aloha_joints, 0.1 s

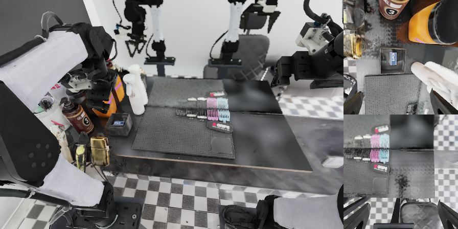R joints -13 77 98 -84 -5 -10, 275 -277 307, 47 -1 -88, -2 -100 0, 92. L joints 2 86 84 -73 -13 -90, 309 278 206, 25 24 -94, 96 3 27, 91. Camera -79 -4 559, 68 10 -73, 9 -99 -5
[0.033, 1.503, 1.472, -1.275, -0.229, -1.563, 0.99, -0.231, 1.342, 1.710, -1.460, -0.093, -0.180, 1.00]

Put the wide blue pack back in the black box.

done
